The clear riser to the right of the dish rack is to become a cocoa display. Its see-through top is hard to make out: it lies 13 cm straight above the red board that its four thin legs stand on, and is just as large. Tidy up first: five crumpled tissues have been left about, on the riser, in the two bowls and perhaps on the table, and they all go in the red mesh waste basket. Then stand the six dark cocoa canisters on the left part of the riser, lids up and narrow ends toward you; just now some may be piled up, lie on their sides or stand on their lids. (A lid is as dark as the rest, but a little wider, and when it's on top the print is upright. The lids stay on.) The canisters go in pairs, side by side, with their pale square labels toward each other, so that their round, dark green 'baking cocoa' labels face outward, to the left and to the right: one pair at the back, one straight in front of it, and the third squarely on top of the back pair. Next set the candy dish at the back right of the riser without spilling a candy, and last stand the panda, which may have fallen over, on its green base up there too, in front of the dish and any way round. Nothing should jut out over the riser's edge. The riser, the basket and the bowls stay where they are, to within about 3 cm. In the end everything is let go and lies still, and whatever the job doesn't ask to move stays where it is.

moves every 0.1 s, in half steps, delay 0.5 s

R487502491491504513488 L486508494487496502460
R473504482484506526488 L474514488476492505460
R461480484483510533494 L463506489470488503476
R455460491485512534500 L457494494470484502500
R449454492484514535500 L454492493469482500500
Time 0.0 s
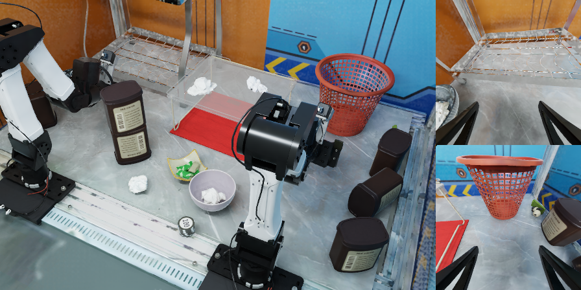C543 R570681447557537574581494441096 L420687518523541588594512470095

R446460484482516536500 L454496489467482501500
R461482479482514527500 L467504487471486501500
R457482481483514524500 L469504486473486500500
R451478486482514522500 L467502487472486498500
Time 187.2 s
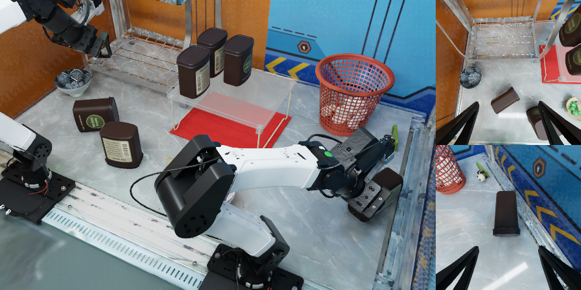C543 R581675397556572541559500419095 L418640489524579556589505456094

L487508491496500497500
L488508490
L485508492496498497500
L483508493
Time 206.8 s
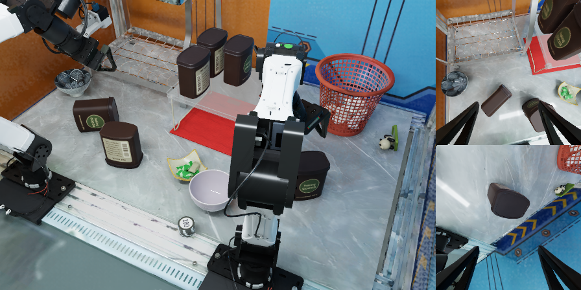C543 R550656409543590503577462552093 L426645481539579547577500436094

R506480475516532510500 L582506467505526493500
R505482478512526507500 L563504478505518493500
R505484478512526507500 L563504478505516493500
R504484480514528506500 L567504474505516493500
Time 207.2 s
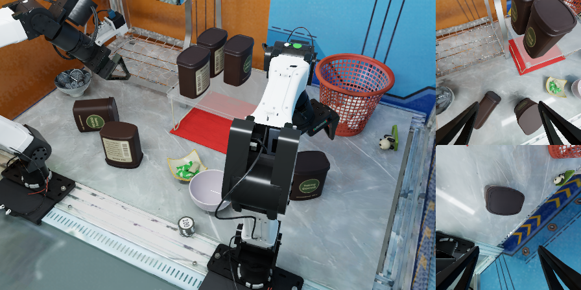C543 R552654407540592505586461534093 L439646473550576541562501422094

R507480479517532507500 L581506465505520493500
R505482482514526506500 L565504473504516494500
R505482484514526506500 L564502475503514492500
R505482484517528507500 L568500471505514491500
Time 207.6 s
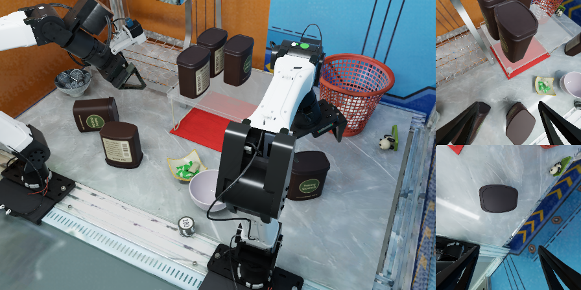C543 R553652406538592506590461522093 L449647468557574535552501414094

R507480483519532506500 L581502465505516491500
R505480484516526505500 L566500472503514492500
R505480487518526505500 L566494476504510489500
R507480488518528505500 L574486473505510487500
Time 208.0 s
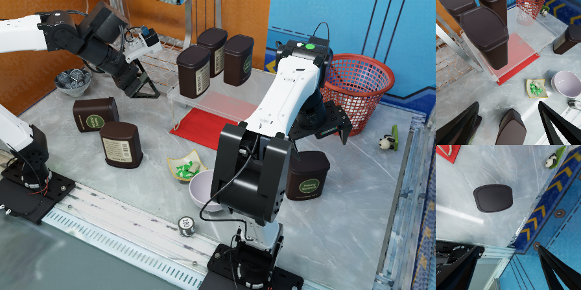C543 R555651405537593508592462508093 L460649461562573529542501409094

R509480487521530506500 L587486464505514487500
R506480490518526505500 L573484471503510487500
R506480490518526505500 L572482474503508487500
R508478489520526504500 L575482472503508487500
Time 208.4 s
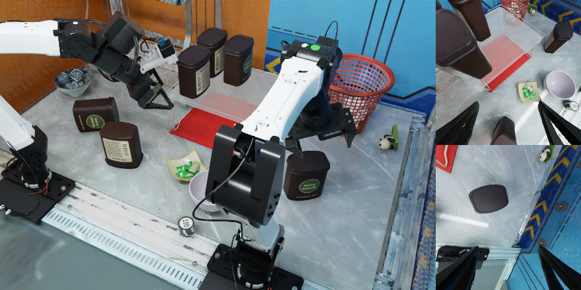C543 R556650403536593510593465495093 L469652455565573523533501406094

R512476488522530505500 L589486463503510487500
R508478489519526502500 L569488473501508488500
R507478492521526503500 L569490473501506488500
R508478494521526503500 L574486470503506487500
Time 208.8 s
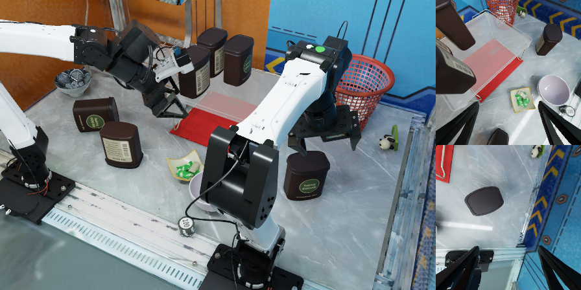C543 R558649402535593513593467481093 L479654450567571519526501403094

R513476491524530504500 L590488460503508487500
R508478494519524502500 L572490469501506488500
R508476494521524501500 L569492473501504488500
R510474493523526502500 L573492471501504488500
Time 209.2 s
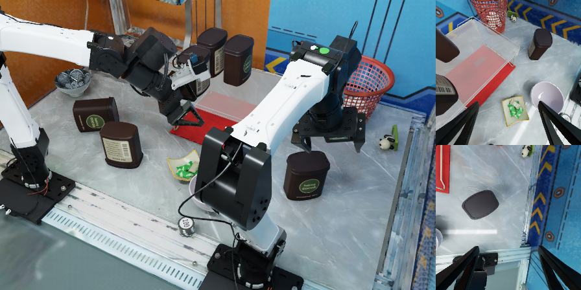C543 R560647401535592516590471468093 L489656444570570515520501402094

R515472490526532503500 L589492463501506488500
R511476495521526501500 L571494467500506491500
R510476497522524500500 L568496471500504491500
R511474495523526502500 L572496469500502491500
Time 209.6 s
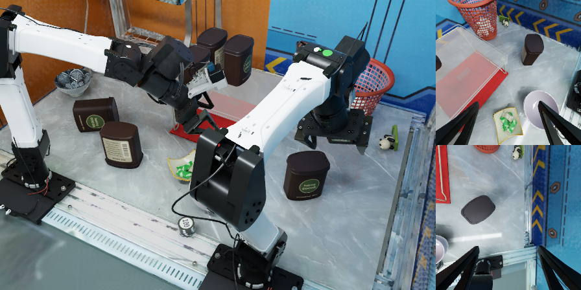C543 R562645400536591519586475456093 L500657438572568512516501401094

R515472490527530500500 L586498462501504488500
R510476493522524500500 L569500468500504491500
R511474495522524500500 L566506472500502491500
R513474494525524501500 L573506475500502491500
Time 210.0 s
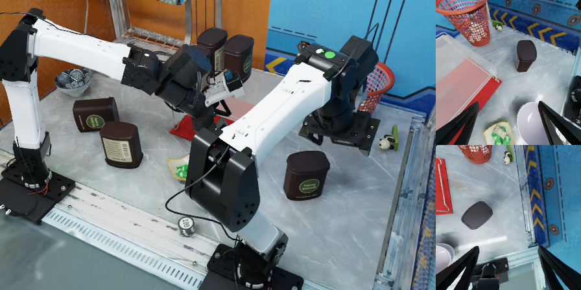C543 R564644399538590522580480444093 L510659433574566509512501401094

R516474492525528501500 L583506470499502489500
R513474496522522500500 L567508474500502491500
R511474495521522498500 L554510478499502494500
R513474494521522498500 L547508486501500493500
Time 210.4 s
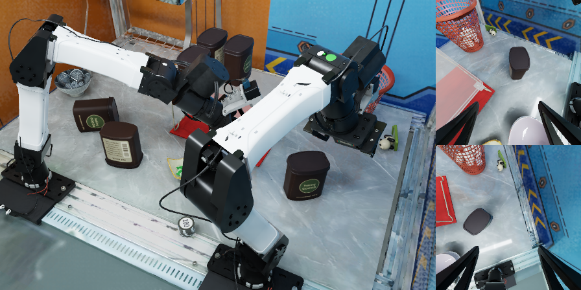C543 R566641398540588526573486434093 L520660427576565507509500400094

R513472491521522498500 L548506490501500493500
R512474492519520497500 L544508490
R508478494517516498500 L536508491
R505480497513510498500 L530506492
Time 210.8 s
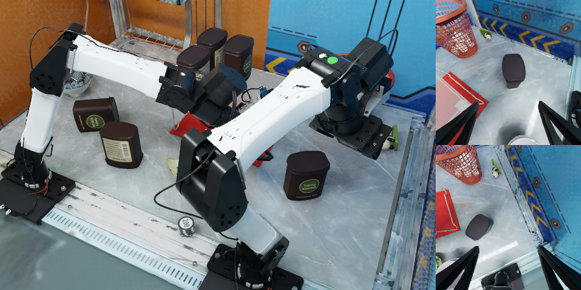C543 R568640397542586529566493425093 L530663423578563506507500400094

R503482496510508497500 L524508495
R501484497507504496500 L525508497
R501484497505504496500 L527510496
R501484497505504496500 L527510496
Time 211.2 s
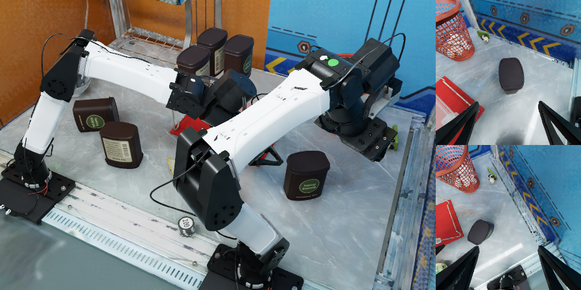C543 R570638396545584531559498419093 L536665422579562505507500400094

R502486495505504496500 L522508496
R502486495505504496500 L516506497
R502486495503504496500 L514502497
R502488495 L514498497
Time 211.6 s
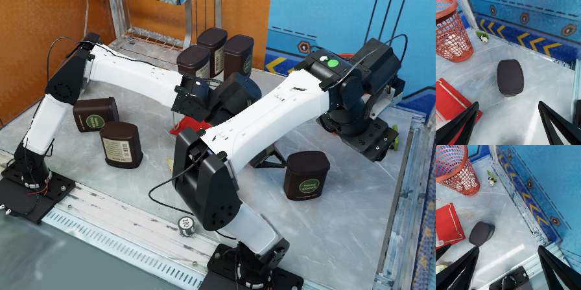C543 R571638396546583532557500418093 L538666422579562505507500400094

R502488495 L514498497
R502488495 L514500497
R502488495 L513502498
R502488495 L512502497
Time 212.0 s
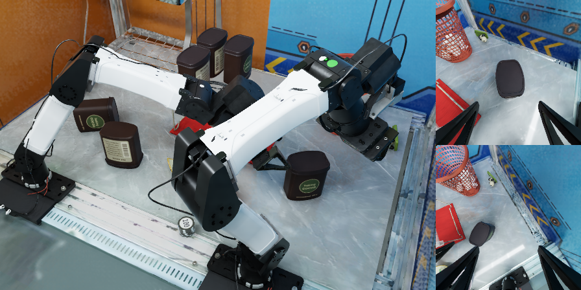C543 R571637396546583532557500418093 L540668421578562505507500400094

R502488495 L512502497
R500490496 L512502497
R500492496 L512502497
R498496496 L512502497
R498498496 L510502497
L506500499
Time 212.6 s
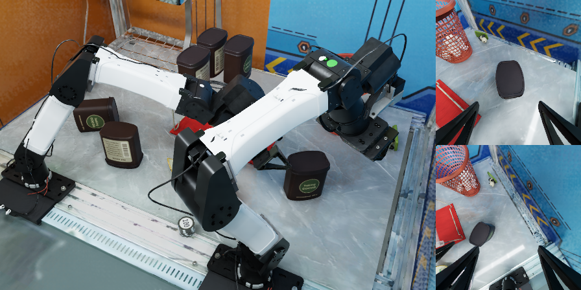C543 R571637396547582532557500418093 L540668421579561505507500400094

L504498500
L503496501
L503496501
hold
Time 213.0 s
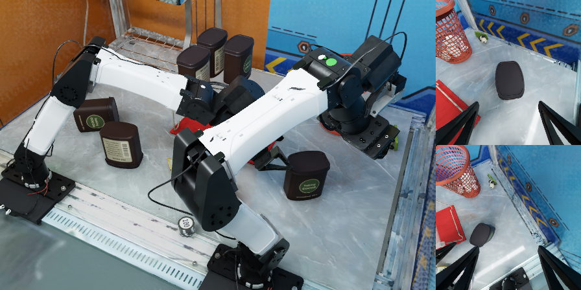C543 R571636396548582533557500418093 L541668421579561506507500400094

hold
hold
hold
hold
hold
